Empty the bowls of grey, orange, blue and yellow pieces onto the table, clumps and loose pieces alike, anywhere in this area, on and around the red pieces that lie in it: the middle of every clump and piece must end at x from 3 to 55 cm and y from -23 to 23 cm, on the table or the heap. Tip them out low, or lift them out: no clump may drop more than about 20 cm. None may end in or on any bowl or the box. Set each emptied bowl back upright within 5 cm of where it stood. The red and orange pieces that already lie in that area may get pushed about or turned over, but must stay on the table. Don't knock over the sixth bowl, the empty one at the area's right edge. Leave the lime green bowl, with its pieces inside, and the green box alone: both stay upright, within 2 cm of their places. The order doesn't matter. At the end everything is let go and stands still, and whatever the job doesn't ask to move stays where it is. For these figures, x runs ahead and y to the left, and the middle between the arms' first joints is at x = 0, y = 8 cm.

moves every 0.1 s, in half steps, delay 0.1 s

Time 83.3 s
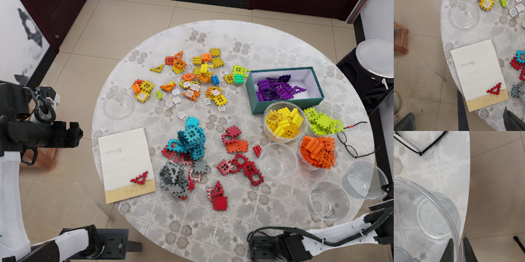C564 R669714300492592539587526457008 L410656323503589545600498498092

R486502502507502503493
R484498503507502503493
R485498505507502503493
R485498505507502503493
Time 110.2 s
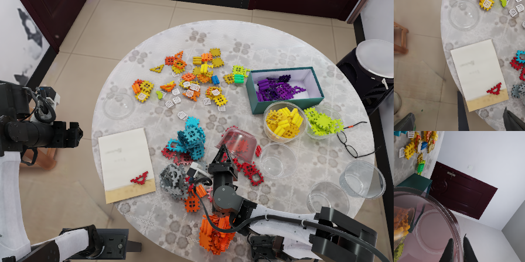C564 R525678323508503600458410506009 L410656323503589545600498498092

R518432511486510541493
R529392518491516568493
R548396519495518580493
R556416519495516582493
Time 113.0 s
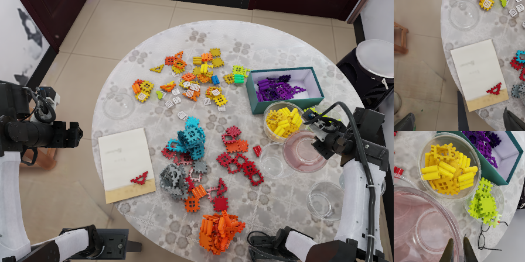C564 R601676334502581559570457557009 L410656323503589545600498498092

R544490521497500529493
R546496521497500529493
R550498520497502531493
R548496521499502529493
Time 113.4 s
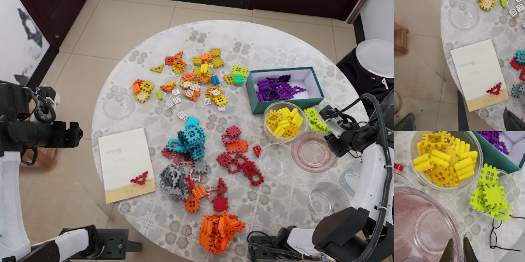C564 R611681335492585551579475555008 L410656323503589545600498498092

R552502520499504529493
R554502520497504529493
R550500520498504527493
R548508521497506531493
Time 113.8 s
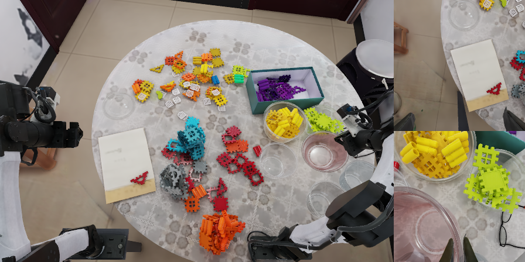C564 R622686335481588544586493551008 L410656323503589545600498498092

R546514519496510535493
R534534521496510535493
R519550519495510533493
R505546517497508529493
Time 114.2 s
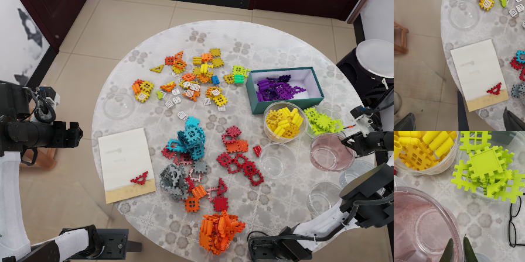C564 R631694336469587538589512545008 L410656323503589545600498498092

R499542516499508520493
R499536516504506514493
R494536513504506512493
R489540506501504516493
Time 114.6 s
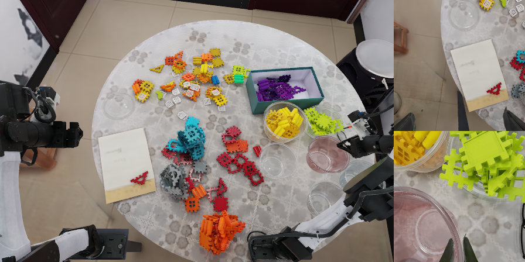C564 R632702336464586536589520542008 L410656323503589545600498498092

R489538506501504516493
R489530506502504512493
R489522508504504510493
R487516506504504510493
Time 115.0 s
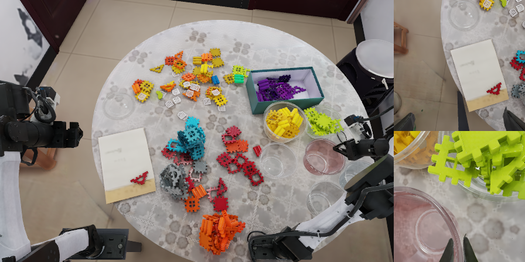C564 R632710336462585536588522541008 L410656323503589545600498498092

R489514508504502510493
R487514506504502510493
R489514508504502510493
R487512506502502510493
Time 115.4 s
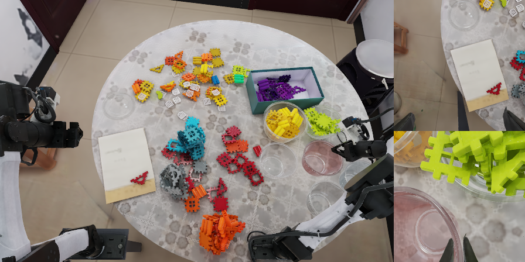C564 R632713336462585536589522541008 L410656323503589545600498498092

R489506508504502510493
R489502508504502510493
R489500508504502510493
R489500508504502510493
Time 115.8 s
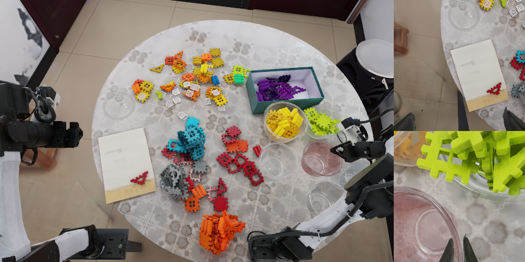C564 R632714336462585536589523541008 L410656323503589545600498498092

R489500508504502510493
R491500506503502508493
R492498503
R496498503
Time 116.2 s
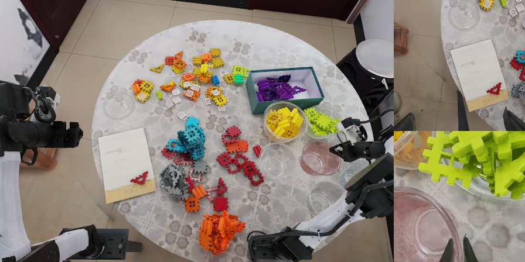C564 R631714337459584537588525540008 L410656323503589545600498498092

hold
hold
hold
hold
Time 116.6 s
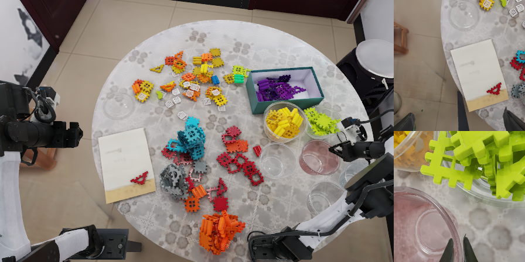C564 R631714337459583538588526540008 L410656323503589545600498498092

R500500500500500500525
R500500500500500500525
R500500500500500500517
hold
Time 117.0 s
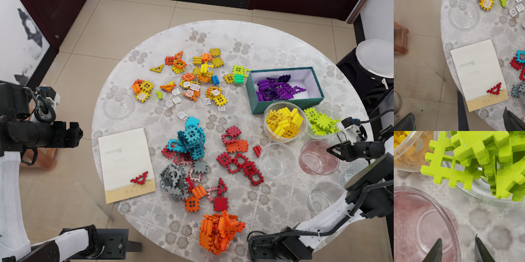C564 R631714337459583538588526540032 L410656323503589545600498498092

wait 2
R499490496500500498500
R499480492501500496500
R504456487507504491500
R511432482512506486500
R502418486510522486500
R491418493506536489500
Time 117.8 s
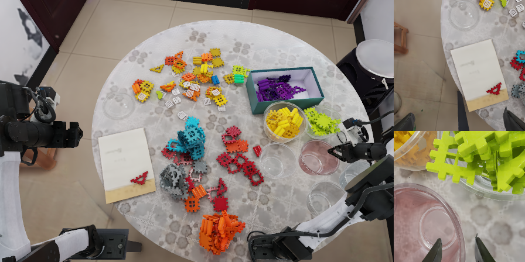C564 R631711335461583540589524538032 L410656323503589545600498498092

R472434501502546498490
R460448502496552503490
R450460504493556505495
R448462504491558506500
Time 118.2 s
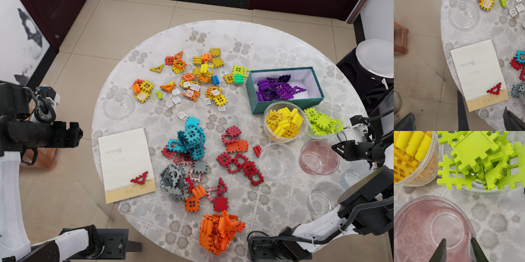C564 R628703335472583549596521518023 L410656323503589545600498498092

R450464504491560506500
R454468503491562506500
R456472503493562505500
R458476503493564505500
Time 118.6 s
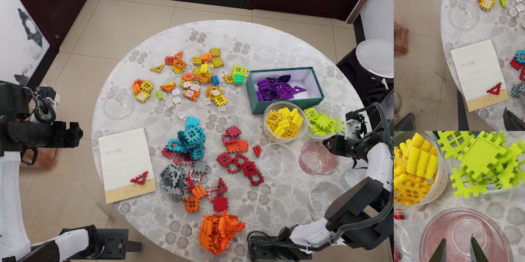C564 R619699337483583552596525492023 L410656323503589545600498498092

R460478504492564503500
R460478504492564503500
R462482506494566501500
R467484507496568501500
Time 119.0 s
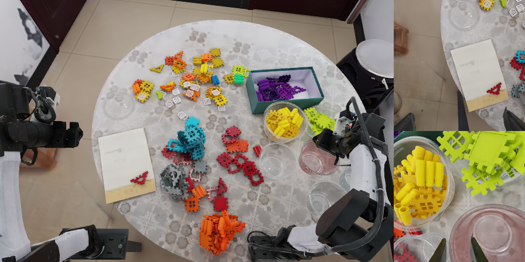C564 R609698339493585552589528465023 L410656323503589545600498498092

R486484502498552498500
R492488501497550496500
R494490503499546494500
R487490506501542494500
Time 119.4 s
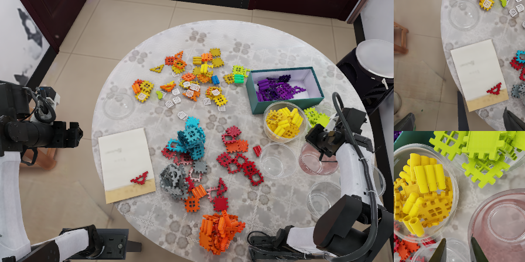C564 R604698341502588548578529444023 L410656323503589545600498498092

R496486503503532493500
R505488503503530493500
R507492505503526491500
R505496507503526491500
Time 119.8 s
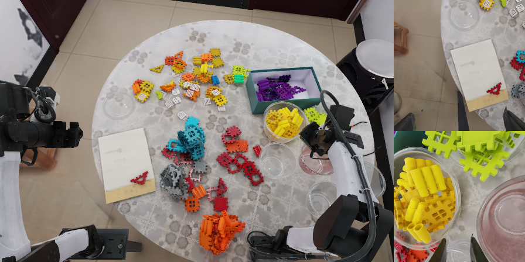C564 R601699342508588546568529433023 L410656323503589545600498498092

R505500507501526492500
R505506507499526494500
R507508505499522494500
R509500505501516492500
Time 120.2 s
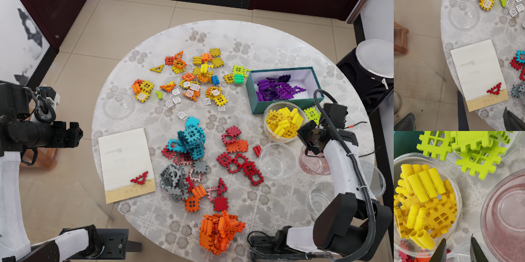C564 R600700343512589545561529426023 L410656323503589545600498498092

R509494503502510489500
R509494503500506490500
R508494501500504490500
R506494501501502492500
